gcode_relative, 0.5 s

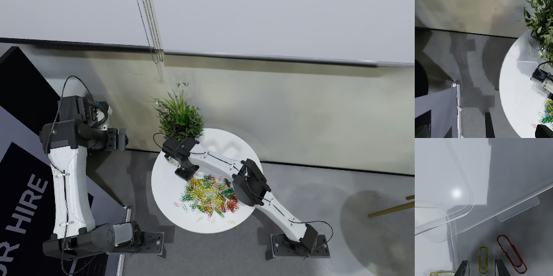R 276 124 17, 4 6 -100, 86 -51 0, 24. L 271 352 306, 47 -1 -88, 1 -100 2, 92. Camera -106 18 924, 53 3 -84, 2 -100 -2

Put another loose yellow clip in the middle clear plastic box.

T1 G91 G1 X2.0 Y4.0 Z0.2 A0.9 B-0.8 C0.1 S24.3
